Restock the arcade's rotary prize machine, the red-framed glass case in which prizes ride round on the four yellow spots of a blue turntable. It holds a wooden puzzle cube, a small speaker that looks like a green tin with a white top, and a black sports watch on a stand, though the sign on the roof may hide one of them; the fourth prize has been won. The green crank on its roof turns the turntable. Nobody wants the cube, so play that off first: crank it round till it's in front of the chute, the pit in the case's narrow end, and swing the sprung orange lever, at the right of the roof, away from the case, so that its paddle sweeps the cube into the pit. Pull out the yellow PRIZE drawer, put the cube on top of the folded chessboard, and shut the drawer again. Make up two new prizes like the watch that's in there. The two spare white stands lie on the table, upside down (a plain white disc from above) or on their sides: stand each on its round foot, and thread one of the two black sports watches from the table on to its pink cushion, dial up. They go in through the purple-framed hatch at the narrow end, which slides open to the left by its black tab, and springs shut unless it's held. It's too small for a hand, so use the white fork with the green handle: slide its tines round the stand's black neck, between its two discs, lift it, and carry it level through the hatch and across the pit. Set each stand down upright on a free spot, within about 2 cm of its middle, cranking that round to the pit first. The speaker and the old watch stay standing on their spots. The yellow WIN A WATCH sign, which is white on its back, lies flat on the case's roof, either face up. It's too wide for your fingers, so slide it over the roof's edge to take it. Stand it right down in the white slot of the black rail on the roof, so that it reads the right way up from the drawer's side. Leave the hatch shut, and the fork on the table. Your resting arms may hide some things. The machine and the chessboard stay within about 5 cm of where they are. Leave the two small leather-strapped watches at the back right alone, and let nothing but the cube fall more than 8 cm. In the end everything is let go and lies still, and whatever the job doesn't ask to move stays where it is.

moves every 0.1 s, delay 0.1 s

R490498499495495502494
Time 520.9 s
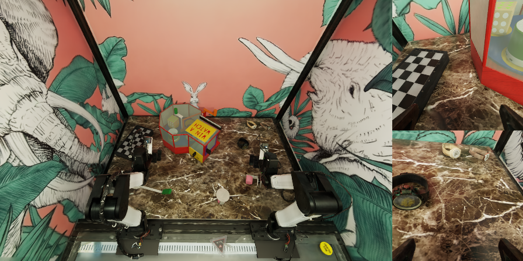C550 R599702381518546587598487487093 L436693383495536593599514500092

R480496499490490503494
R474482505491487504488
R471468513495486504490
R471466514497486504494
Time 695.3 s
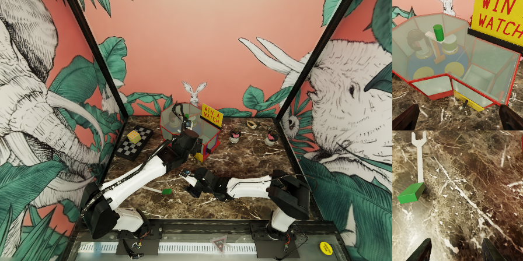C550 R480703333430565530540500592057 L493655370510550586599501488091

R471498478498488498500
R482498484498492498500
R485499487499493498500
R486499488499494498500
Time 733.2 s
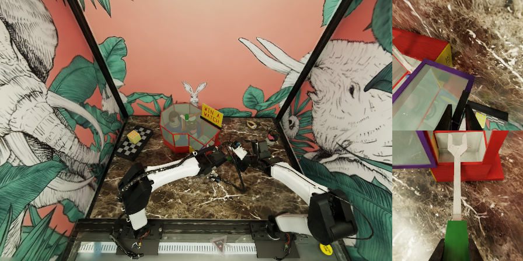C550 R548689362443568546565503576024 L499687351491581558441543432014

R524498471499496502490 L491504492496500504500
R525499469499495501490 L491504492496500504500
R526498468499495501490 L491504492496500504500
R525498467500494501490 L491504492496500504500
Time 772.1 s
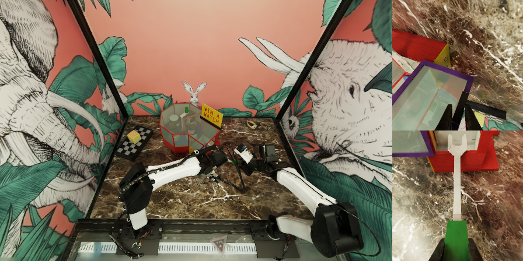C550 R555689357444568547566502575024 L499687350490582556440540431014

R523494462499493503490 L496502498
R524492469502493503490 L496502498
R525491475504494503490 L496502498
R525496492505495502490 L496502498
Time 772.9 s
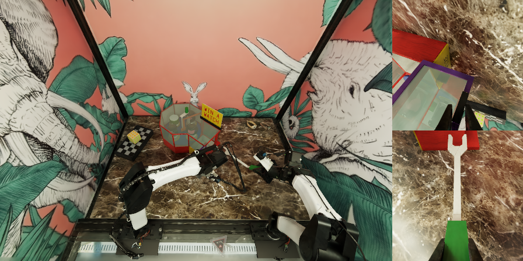C550 R576690352448567552568497573024 L499687350490582556440540431014

R494523498504495503490 L508502513498501502500
R494527496502496504490 L514502519
R494526498502497504490 L519503525
R494523497502498504490 L521503527
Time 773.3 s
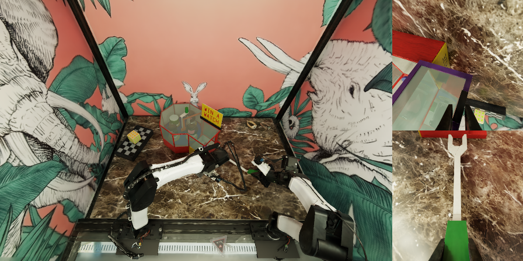C550 R575702350446568549566498575024 L500686352485583554438535429013

R494519497501498505490 L525503530501501497500
R495513501502498504490 L527503533501501496500
R495509501502498505490 L531503538501501496500
R495508498500498505490 L533503539502501494500
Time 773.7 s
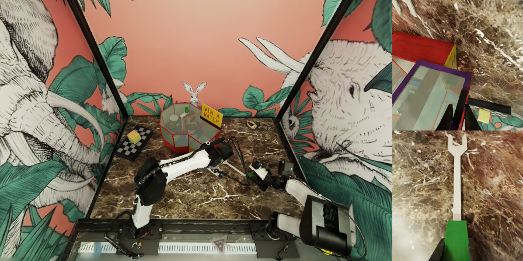C550 R574709349444567549565499576024 L505686358483583553438533429013

R495505496499499504490 L532503537502501494500
R496503495498499503490 L530503534503501493500
R496502495498499502490 L526502530503501493500
R497502495497500502490 L524502527503502492500
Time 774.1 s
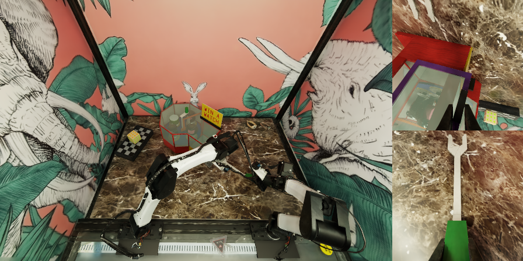C550 R574710349443566549565499576024 L511686365482583553438532429013

R497502495497500502532 L521502523503502492500
R497502495497500502532 L518502520503501492500
R497502495497500502527 L516503518503501492500
R498502495498500502500 L516503517503501492500
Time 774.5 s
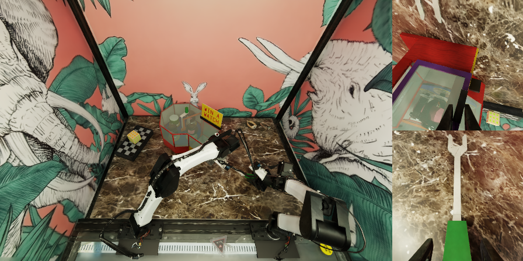C550 R574710349443566549565499576055 L512686366482583553438533429013

R498501496498500502500 L516502517503501492500
R498500496 L516503517503501492500
R498499498 L515502516503501492500
R501494486497498503500 L513502514503501493519
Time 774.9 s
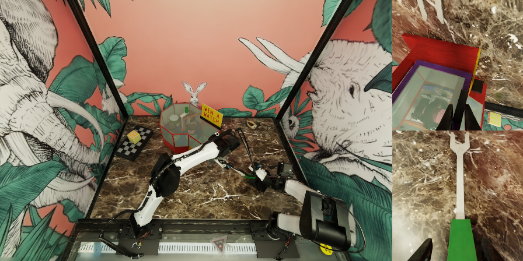C550 R573711348442567548565501576055 L513686367484583553437533429013

R504489474494496503500 L511502511503500494519
R511478473496497503500 L512501507503501494511
R514469478499497501500 L517497500503502494500
R514463484501497501500 L515495499503502495500
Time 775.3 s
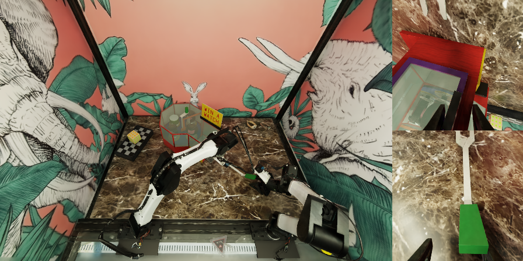C550 R578707342442567546566506575055 L512688371484583554440535428031

R511461486501496500500 L511496498502502496500
R509461490502496499500 L508496498501501497500
R509462495504497498500 L506497497
R505473496503498499500 L502487487499500500500
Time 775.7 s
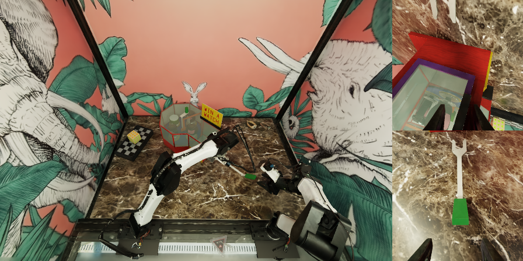C550 R583694341443566548566502575055 L514688371486582555440537430031

R501485496 L499477479498499502500
R498493496 L498477481
R498494498 L495473480
R500494500 L491475481500498500500
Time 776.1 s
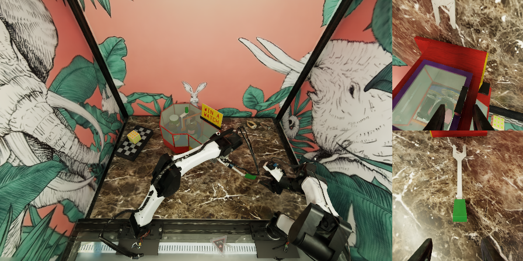C550 R583693340442566547565503576055 L516684366486583554438535430031

R500494501 L489472482
R501494501 L491470485502498498500
R501495502 L491470487502498497500
R501497501 L491474489502497498500
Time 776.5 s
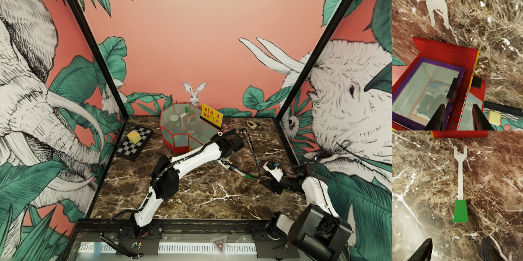C550 R583692340442566548565502576055 L516679361486583554438535430031

L491477490502497498500
L492478491502498498500
L492477492503498497500
L491476492503498497500
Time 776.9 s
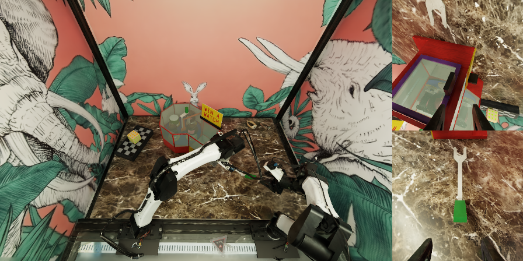C550 R583691340442566548565502576055 L515677359487583554438536430031

L491478492503498497500
L491482493502498499500
L491487494
L491490496
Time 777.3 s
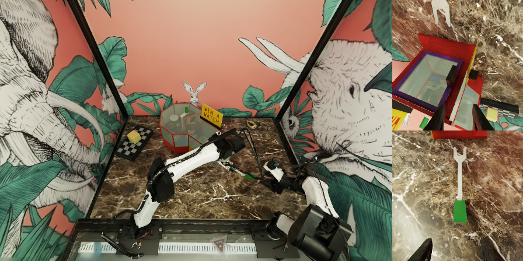C550 R583691340442566548565502576055 L515674358488583555439537430031

L492490498
L492490498
L492490498
L493490499
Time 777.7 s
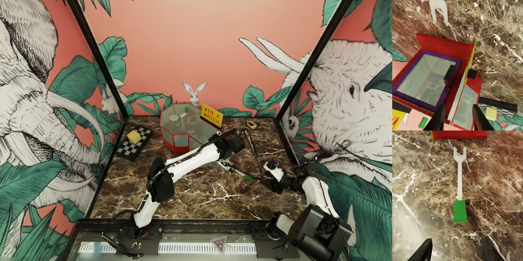C550 R583691340442566548565502576055 L514674357488583554439537430031

L495492499
L497496500
hold
hold
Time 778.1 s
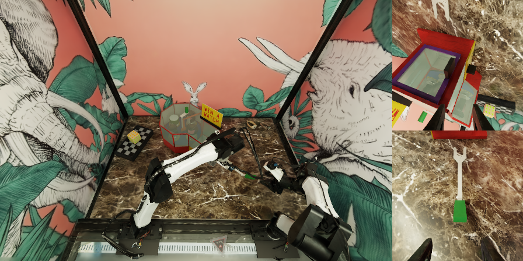C550 R583691340442566548565502576055 L513671357487582555440538430031

hold
hold
L501502501
hold
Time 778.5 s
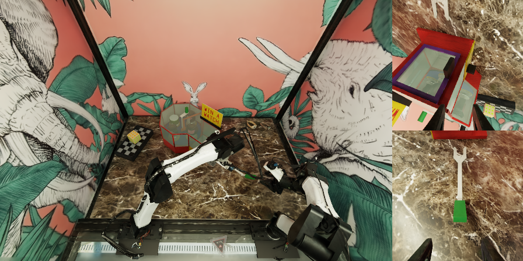C550 R583691340442566548565502576055 L513671357487582555440538430031

hold
hold
hold
hold
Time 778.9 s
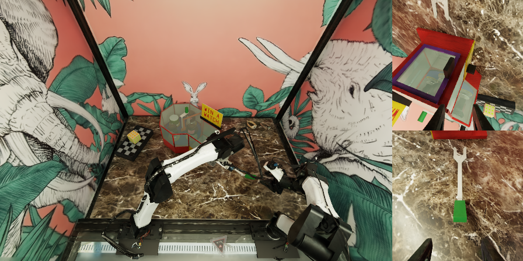C550 R583691340442566548565502576055 L513671357487582555440538430031

hold
hold
hold
hold
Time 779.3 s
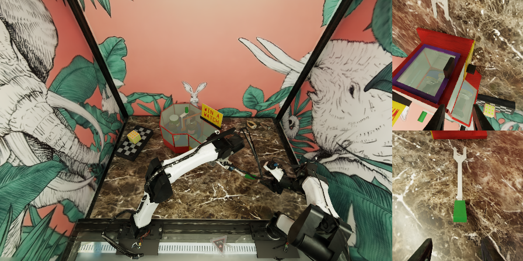C550 R583691340442566548565502576055 L513671357487582555440538430031

done
